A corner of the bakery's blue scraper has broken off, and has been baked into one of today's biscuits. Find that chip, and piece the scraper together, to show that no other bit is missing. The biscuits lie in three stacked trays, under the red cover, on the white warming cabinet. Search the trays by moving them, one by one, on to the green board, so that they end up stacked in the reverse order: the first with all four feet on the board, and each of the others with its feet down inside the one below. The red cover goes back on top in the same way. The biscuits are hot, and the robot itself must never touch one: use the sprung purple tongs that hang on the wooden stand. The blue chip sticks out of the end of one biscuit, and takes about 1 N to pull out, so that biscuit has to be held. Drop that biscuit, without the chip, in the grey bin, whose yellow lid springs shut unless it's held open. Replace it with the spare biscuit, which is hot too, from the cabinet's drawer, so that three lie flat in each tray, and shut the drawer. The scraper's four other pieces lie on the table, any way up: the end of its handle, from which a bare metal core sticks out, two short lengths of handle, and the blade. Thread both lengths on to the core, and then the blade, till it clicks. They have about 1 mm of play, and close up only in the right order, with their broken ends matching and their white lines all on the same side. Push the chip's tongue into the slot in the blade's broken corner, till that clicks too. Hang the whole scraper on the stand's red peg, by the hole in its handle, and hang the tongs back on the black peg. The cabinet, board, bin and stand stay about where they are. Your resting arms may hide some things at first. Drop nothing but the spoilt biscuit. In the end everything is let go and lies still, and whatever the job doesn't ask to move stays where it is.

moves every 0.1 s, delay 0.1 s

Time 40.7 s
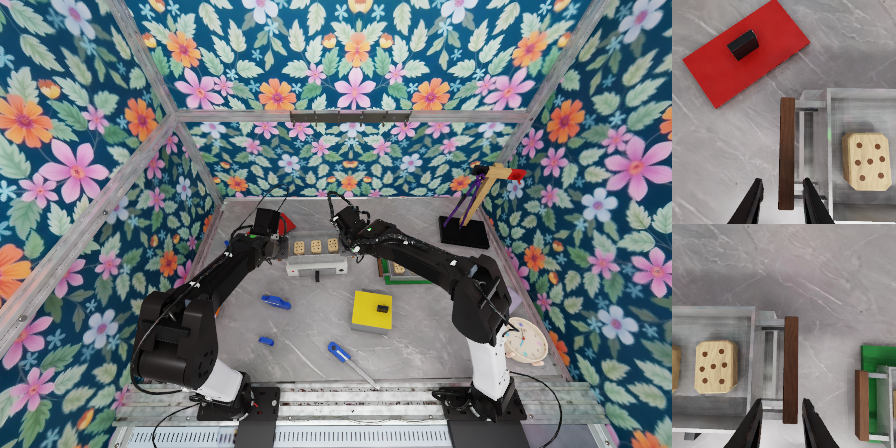C550 R512670368493583555600503508028 L450672365496584555600501506030

R505493504503503498500 L502488500504501499500
R505493504503503498500 L502488500504501499500
R505493504502503498500 L502488500504501499500
R505493504502503498500 L502488500504501499500
R505493504502503498500 L503488500504501499500
R505493504502503498500 L503488499504501498500
R505493504502503498500 L502489500503501499500
R505494504502503499500 L502492500
R504497502502503499500 L502493500
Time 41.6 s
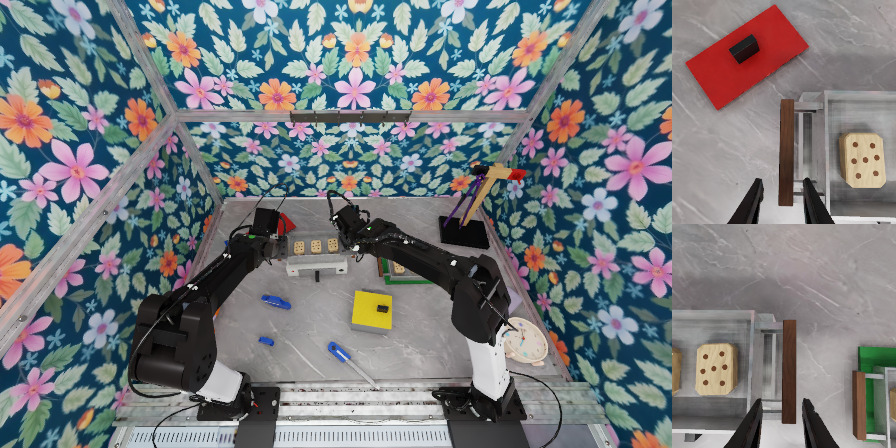C550 R513669369494583556600502507028 L450671365496583556600501506030

R503499501 L502493500
R503499501 L502493500
L502493500
L502493500
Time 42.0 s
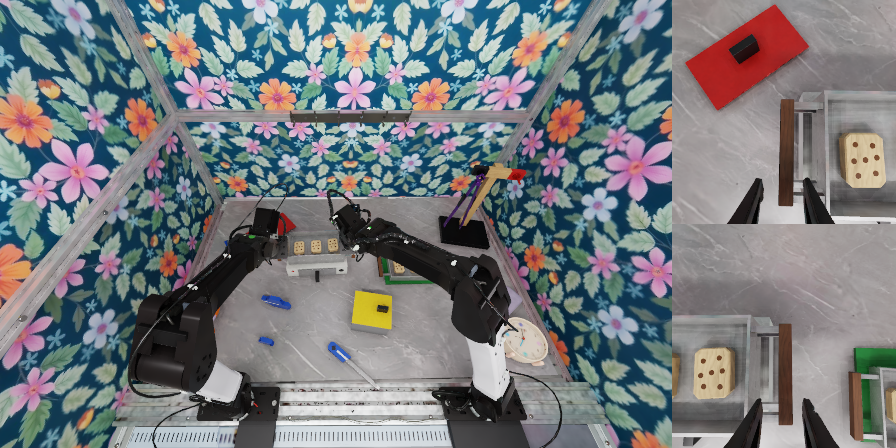C550 R513668369496582557600501506028 L450671365496583556600501506030

L502493500
L502494500
L502497500
L502498500
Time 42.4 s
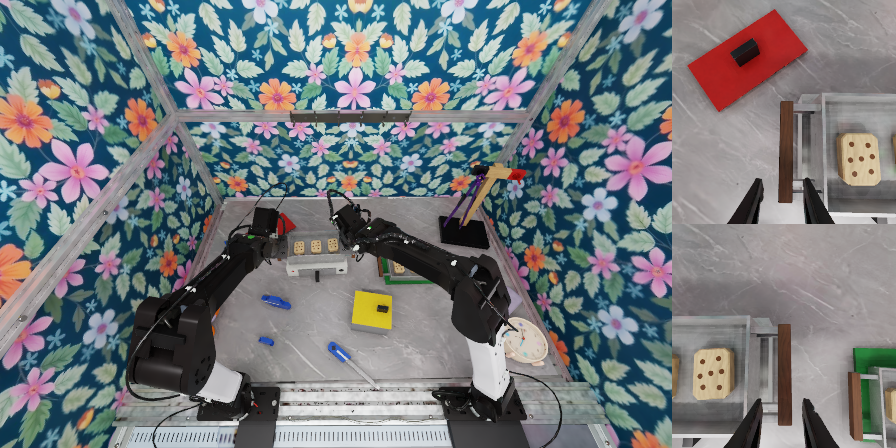C550 R513668369496582557600501506028 L450669365496582557600500506030

L502499500
R502507506 L501505505
R503512511 L501510509
R503514512 L502512511
R501516513 L501517512
R501514513 L500518512
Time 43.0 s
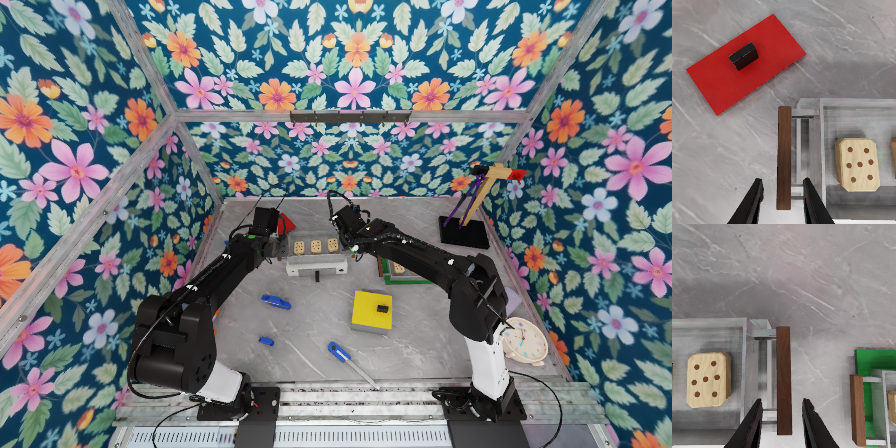C550 R514670371497582557600501505028 L451670366497581558600500505030

R500513512 L500517511
R499510511 L499514510
R499509510 L499513509
R498509510 L499513509
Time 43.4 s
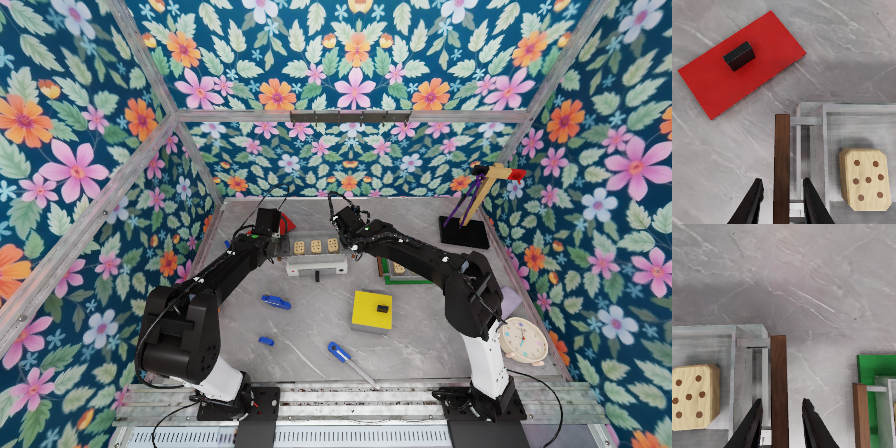C550 R514674373498582557600500504028 L451673369497581558600500505030

R498509510 L499515509
R498510510 L499516509
R498506509 L499513507
R498503507 L499510505
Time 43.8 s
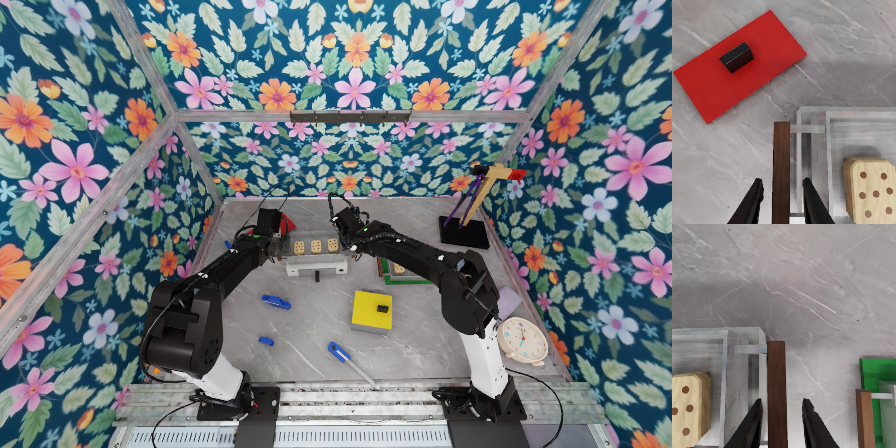C550 R514677374498582557600499504028 L451675370497581558600500505030

R497501506 L499508504
R497501505 L499508503
R497501505 L499508503
R498501505 L499509503
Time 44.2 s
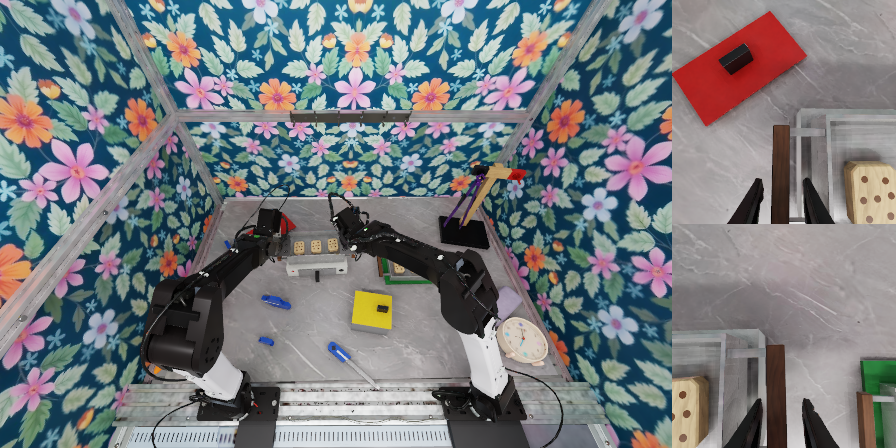C550 R514677375498582557600499504028 L451675371497581559600500505030

R498501505 L499509503
R498501505 L499509503
R497501505 L499509503
R498501505 L499509503
R498501504 L499507502
R497500503 L499503502
R497500503
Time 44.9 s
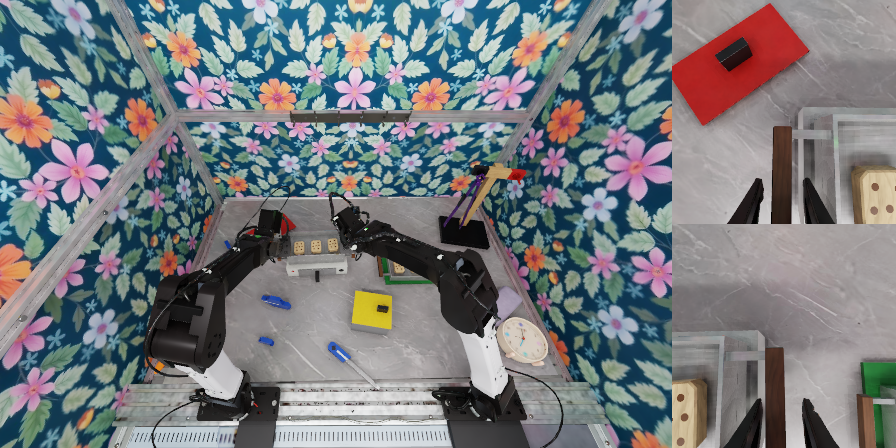C550 R514677375498582557600500504028 L451678371497582557600500505030

R497500503 L500498502
R497500503
R497500503
R497500503
R497500503
R498500503
R499500502
hold
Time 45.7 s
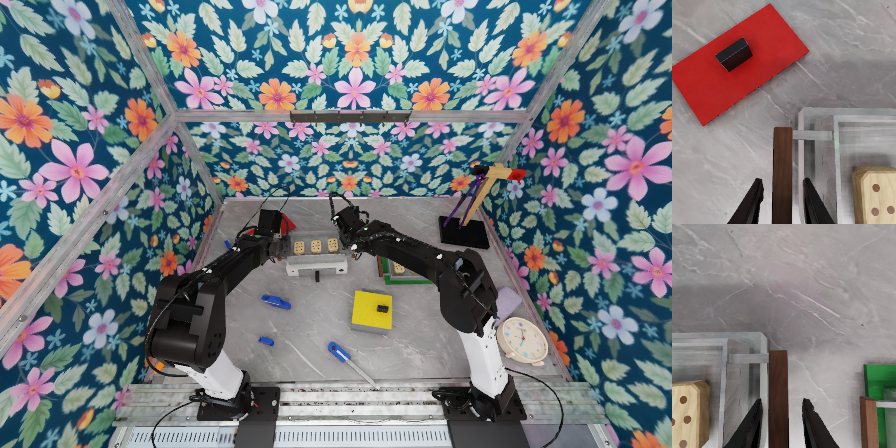C550 R514677376497582557600501505028 L451678371497582557600500505030

hold
hold
hold
hold
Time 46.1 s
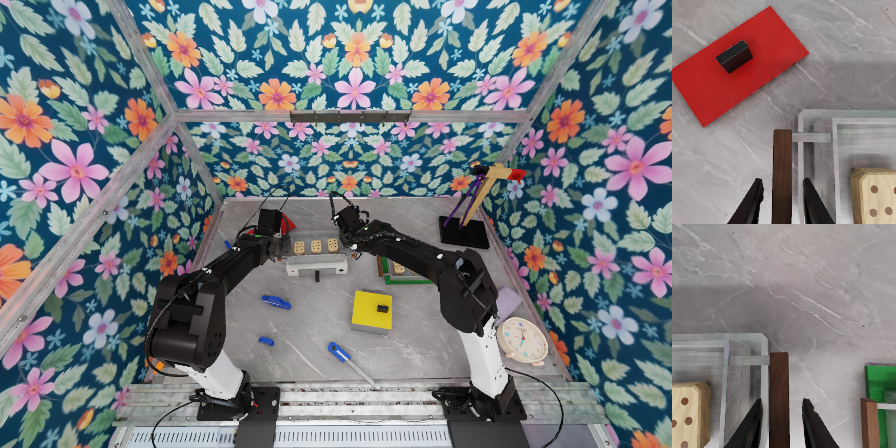C550 R514677376496582557600501505028 L451678371497582557600500505030

hold
R500500500500501500495 L500501499500501500495
R500500500500501500495 L500500499500500500495
R500500500500501500494 L500501499500500500494
R500500500500501500494 L500500499500500500494
R500500500500501500494 L500500499500500500494
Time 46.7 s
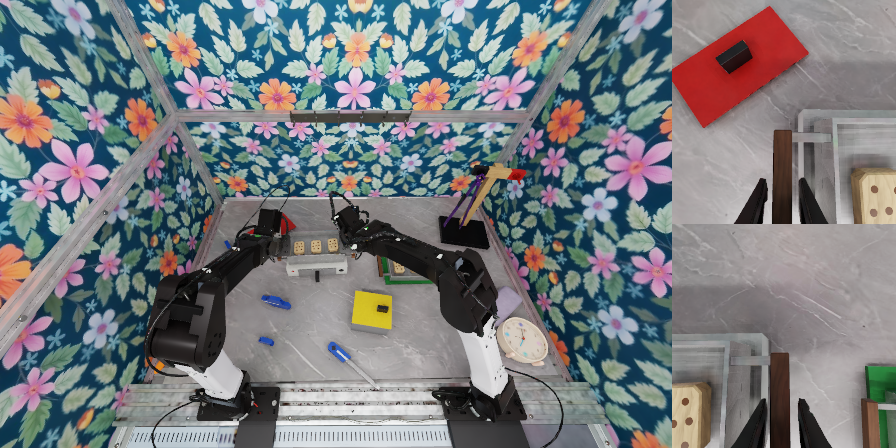C550 R514677376496582557600501505021 L451678372497582557600500505023

R500500499500501500494 L500500499500500500494
R501500499500501500494 L500500499500500500494
R501500499500501500494 L500500499500500500494
R501500499500501500495 L500500499500500500494
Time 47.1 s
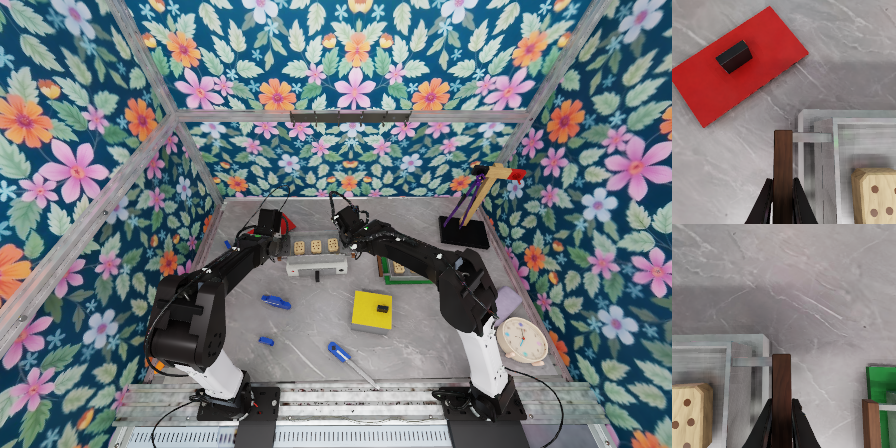C550 R513677376496582557600501505012 L451678372497582557600500505014

R501500499500501499495 L500500499500500500495
R501500499500501499495 L500501499500500500495
R502500499500501499495 L500500499500500500495
R502500500500501500507 L500501499500500500495
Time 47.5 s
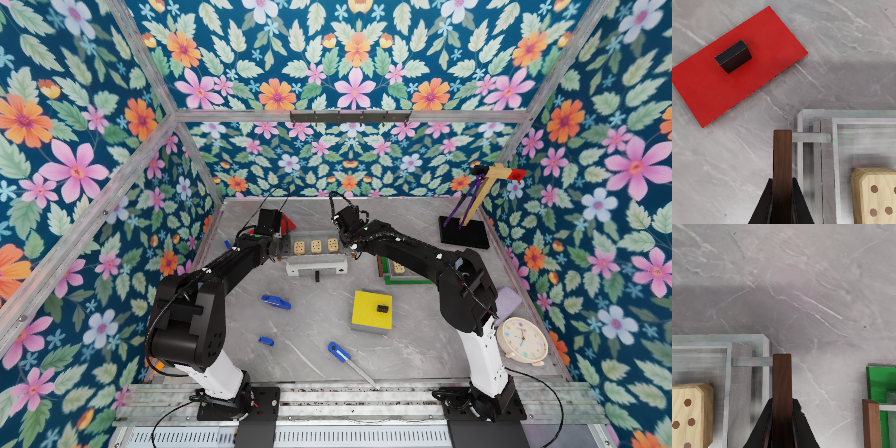C550 R513677376496582557600501505012 L451678372497582557600500505012

R502491500 L500492499500500500507
R501483499 L499483499
R501475499 L501475499
R502468500 L503468500
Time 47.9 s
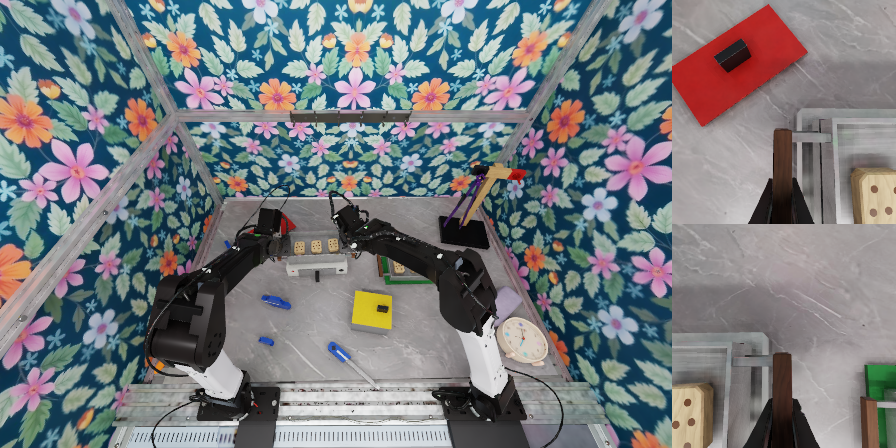C550 R514676376496583556600501505012 L451677371498583556600499505012

R507466501 L508465499
R512465499 L513464497
R526469496 L525467495502500500500
R539468494 L539469494503501499500
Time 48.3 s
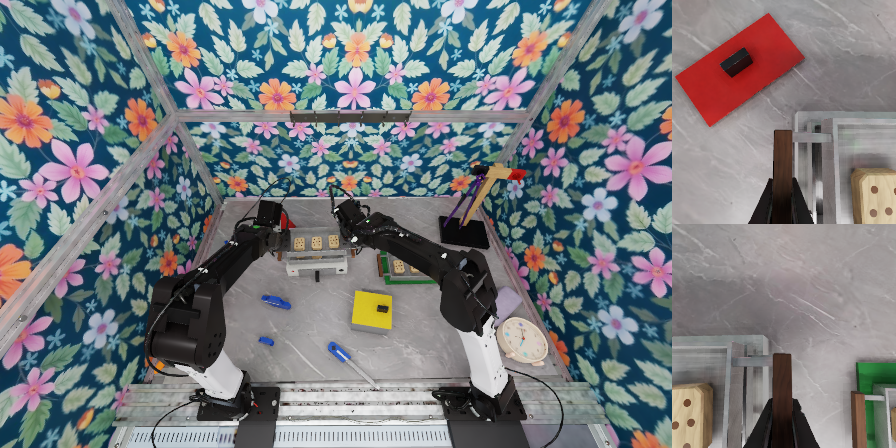C550 R515672376497584555600501505012 L452671372497584554600501505012

R536470495503500500500 L536472496504501499500
R537476497504500500500 L537477497505500499500
R536482497504499501500 L537482496504499499500
R541487495503499501500 L541487494
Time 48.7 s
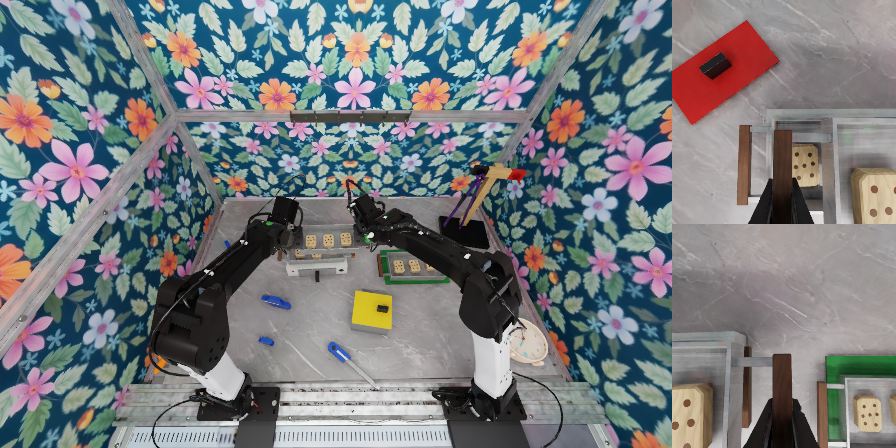C550 R526667374497584554600501504012 L463667370498583555600500504012

R545485497504500500500 L546487497503500499500
R546485498505500500500 L546487499503500499500
R544486498505500500500 L544488498503500499500
R545486498505499500500 L545489497503499499500
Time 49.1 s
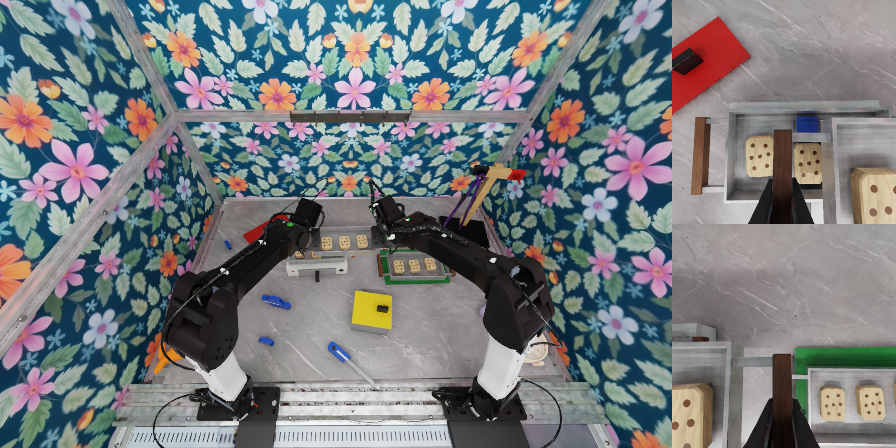C550 R539667372498585553600501502012 L477667369499583555600500502012

R545486498505499500500 L544489496503499499500
R543487498505499500500 L543489496503499499500
R543487497506499500500 L543489496
R544487497506499500500 L543489495
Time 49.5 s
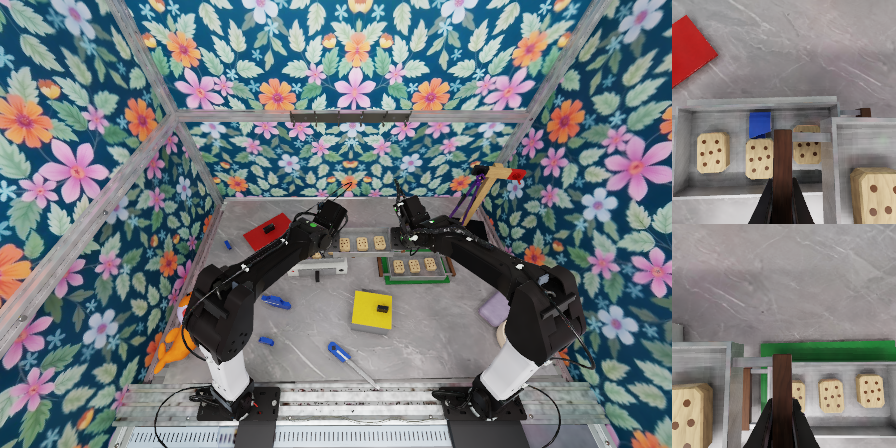C550 R554667371499585553600501501012 L491667368500583556600500501012

R543487497506499500500 L542489495
R543487497506498500500 L542489495
R542487497506498500500 L542489494502498500500
R541488497506498500500 L540490494502498500500
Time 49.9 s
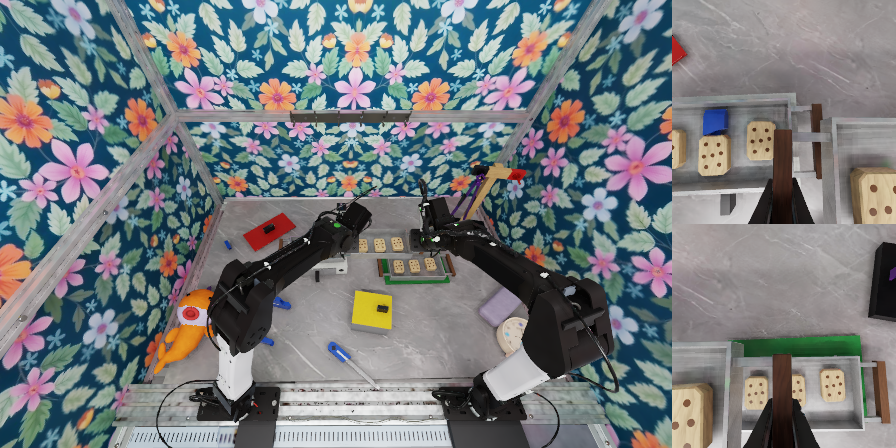C550 R568667369499585553600501500012 L505666367501583556600500500012

R541489497506498500500 L540492493502497500500
R540491497506497500500 L540494493502497500500
R537492497506497500500 L536495493502497500500
R537496498506497500500 L536499493502497500500
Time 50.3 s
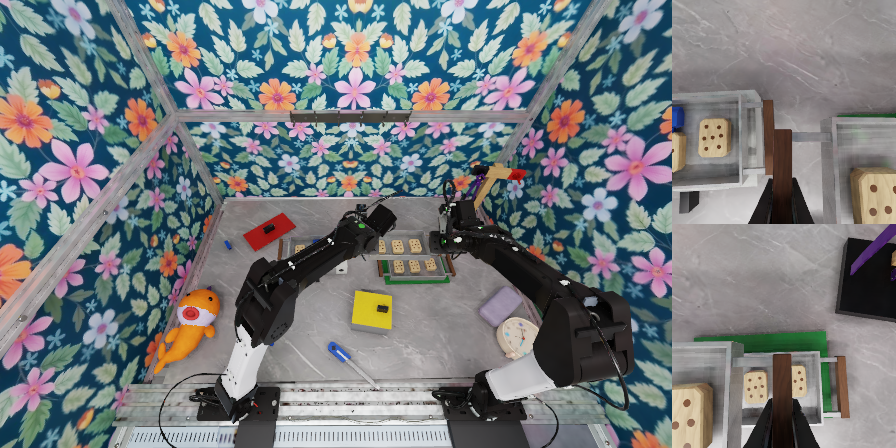C550 R582667367500585553600501499012 L519667366501583556600500498012

R536499498506497500500 L535502493502497500500
R530499499506497500500 L529502494502497500500
R528504499506497500500 L527508495502497500500
R525509500507497500500 L524512495502497501500
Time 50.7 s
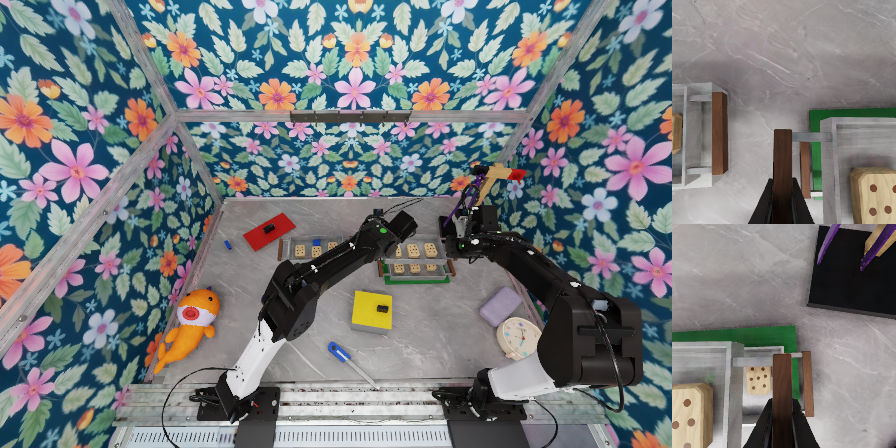C550 R594671365500585552600501498012 L532671364502583555600499498012

R518504502507497500500 L516508497503497501500
R511509504507497499500 L509513498502496501500
R504510507508497499500 L502514500503496501500
R503512508508497500500 L502515501503497501500
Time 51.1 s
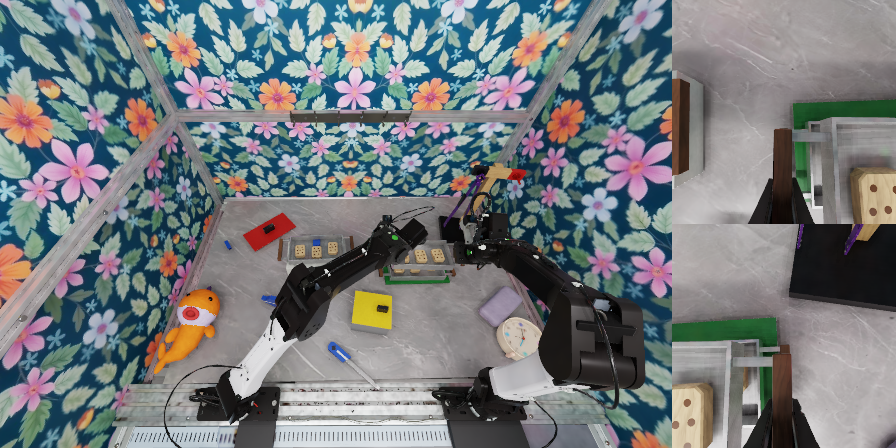C550 R601676364500585552600501498012 L538676363502583555600499497012

R502513507506497500500 L502517501503497500500
R502511507506497499500 L501516502503497500500
R501508506506497499500 L500514502503497500500
R501507505505498499500 L499511502503497500500
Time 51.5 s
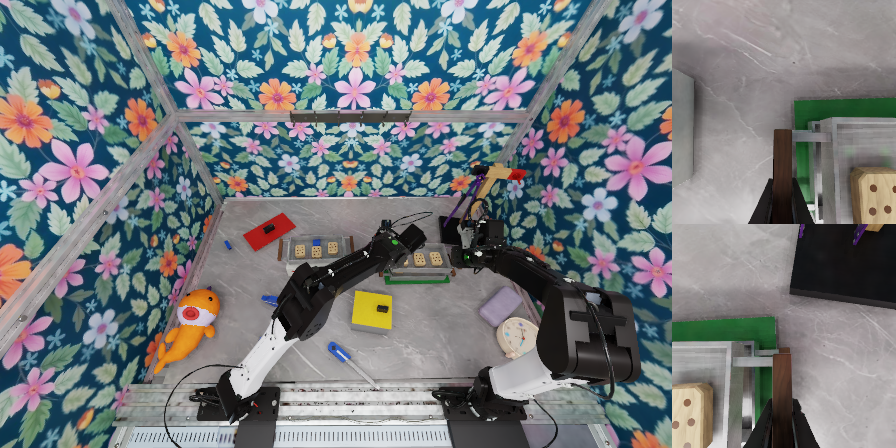C550 R601682364500585553600501499012 L538681363501584555600500498012

R500503505505498499500 L499508502503497500500
R500502505505498499500 L499507501503497500500
R500503505505498499500 L499508501503497501500
R500505504505498499500 L499509501503497501500
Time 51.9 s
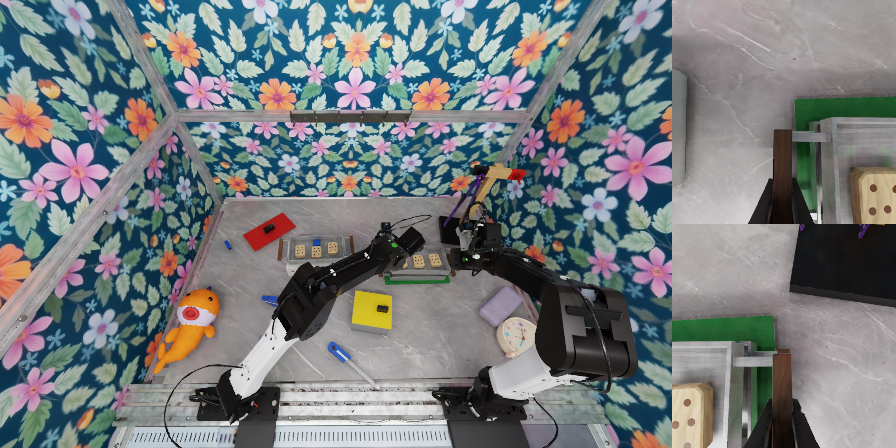C550 R601685364500584554600501499012 L538684363502583555600499498012

R500505504504498499500 L499509501503497501500
R499502504504498500500 L498506501503497501500
R499499503504498500500 L498503501503497501500
R499497503504498500500 L498501501503498501500
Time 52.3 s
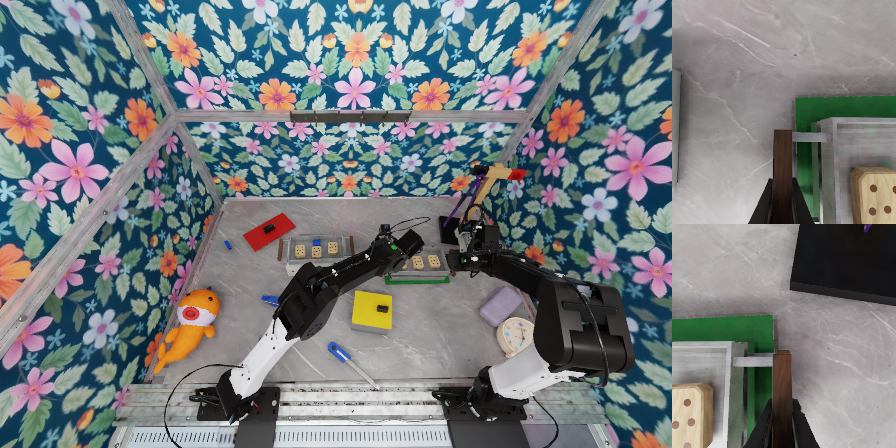C550 R601687365500584554600501499012 L538687363501583555600499499012

R499497502504498500500 L498500500503498501500
R499497502504498500500 L498500500503498501500
R499497502504498500500 L498500500503498501500
R499497502504498500500 L498499500502498501500
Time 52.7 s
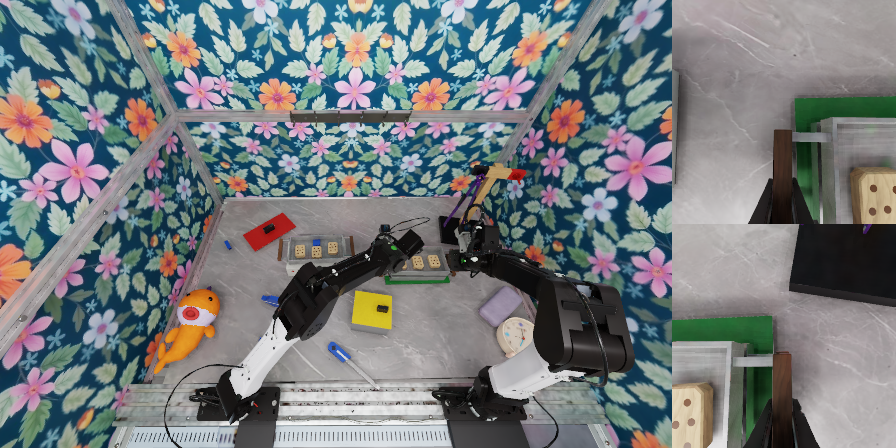C550 R601687365500584555600501499012 L538687363502583556600499499012

R499496502503498500500 L497499500502498501500
R498496502503498500500 L497498500502498502500
R498496502503498500500 L498499499502498502500
R499496502503498500500 L498498499502498502500
R499496502503498500500 L497498500502498502500
R499496502503498500500 L497498500502498502500
R498496502503498500500 L498499500502498502500
R498496502503498500500 L497498500502498502500
R499497502503498500500 L497498500502498502500
R499496502503498500500 L497498500502498502500
R499496502503498500500 L497498500502498502500
R499496502503498500500 L498498500502498501500
R499496502503498500500 L497499500502498502500
R498497501503498500500 L497499500502498501500
R499497501503499500500 L498499500502498501500
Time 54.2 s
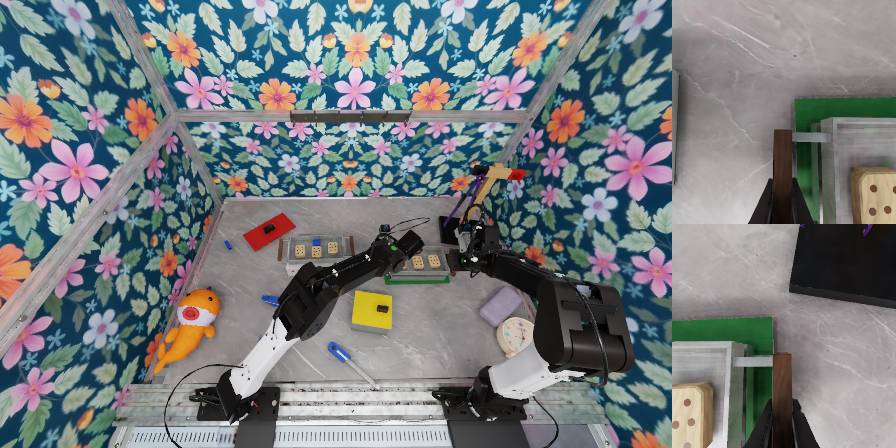C550 R601687365500583555600500500012 L538687363501583556600499499012

R499497500 L498499500
R499497500 L498499500
R499497499
R499497499 L498499499
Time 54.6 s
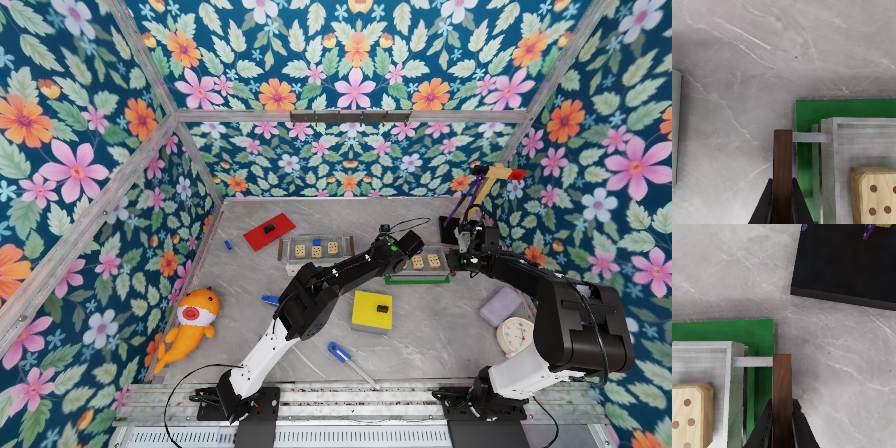C550 R601687365499583556600501500012 L538687364501583556600499500012

R499497499
R500497499
R500497499
R500500499 L499502499
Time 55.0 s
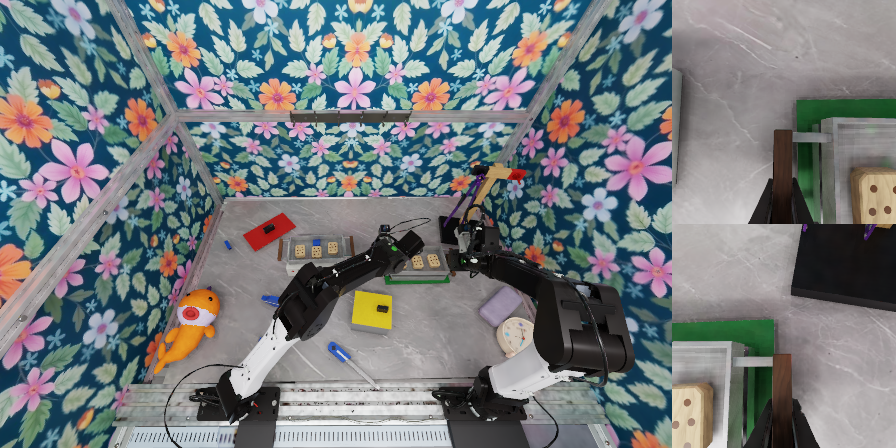C550 R601687366499582557600501500012 L538687363501582557600499500012

R499502499 L499505499
R500503499 L499505500
R499504500 L499506501
R499505501 L499507502
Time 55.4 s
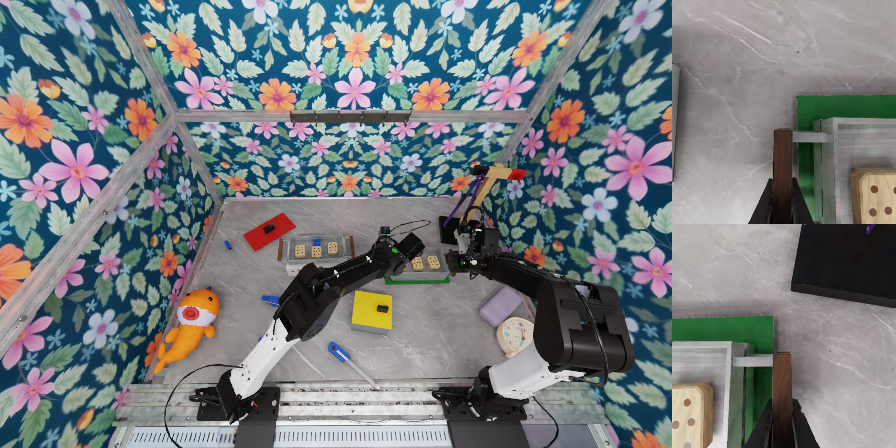C550 R601688365500582557600500500012 L538689363500582557600499500012

R499505502 L499506502
R499503502 L498504502
R498502502 L498503502
R499502501 L498503501
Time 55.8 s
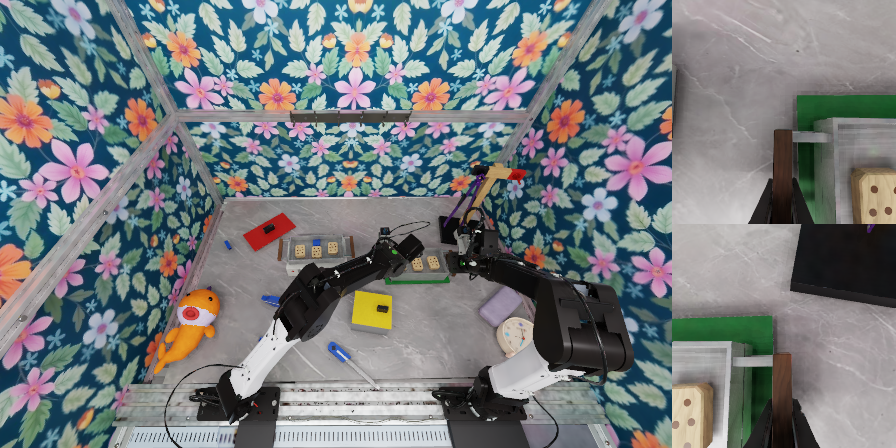C550 R601689365500582557600500501012 L538689363500582557600499501012

R499502501 L498503501
R499502501 L498503501
R498502501 L498503501
R498502501500500501516 L498503501500500501517
R499502500500500501516 L498503501500500501517
R498503499499500501511 L498504500499500501511
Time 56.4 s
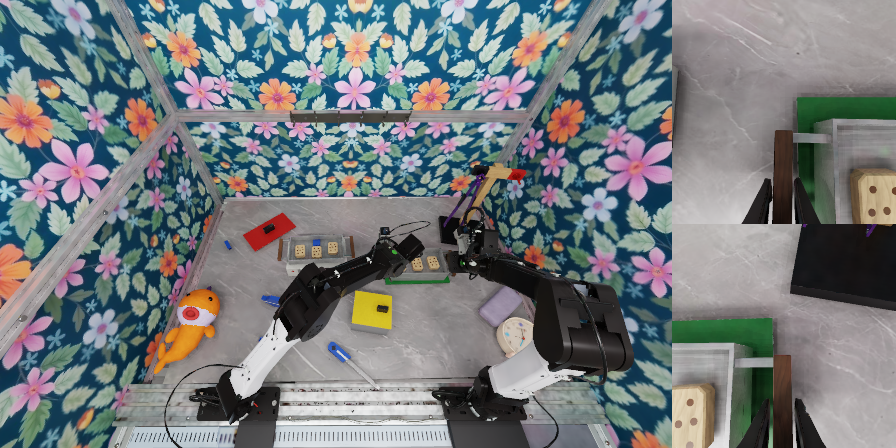C550 R601688366500581558600500501022 L538689363500581558600499501023

R498505497 L498504499
R498505496 L499505499
R498505496 L499505498
R498505496 L499505498
R498505496 L499505498
R498505496 L499505498
R498505496 L499505498
R499505496 L499505498
R499505497 L499505498
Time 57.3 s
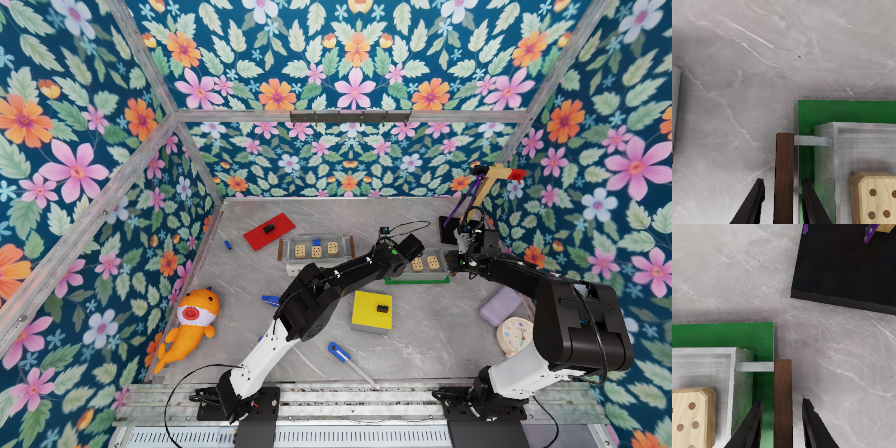C550 R601688366499581559600500501028 L538689363500581559600499502028

R499503497 L500504498
R499502498 L500504498
R499501498 L500504498
R499501499 L500504498
L500504498
L501504498
L501504498
L501504498
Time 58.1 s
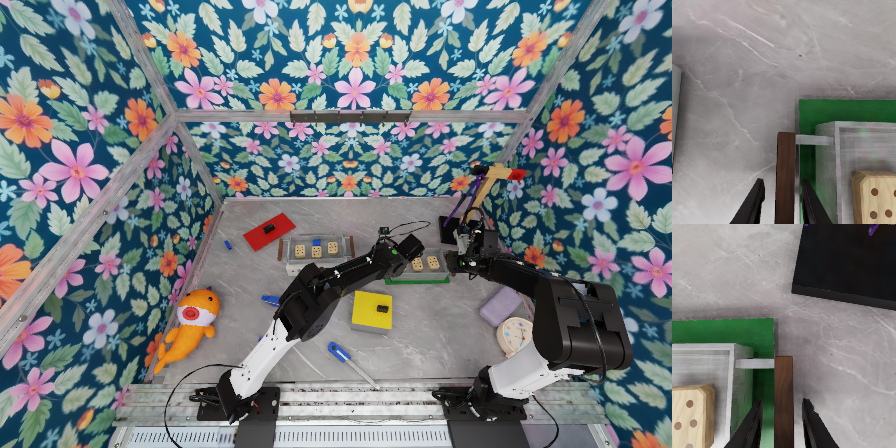C550 R601689365499582558600500501028 L538689363499581558600499502028

L501504498
L501504498
L501504498
L500504499
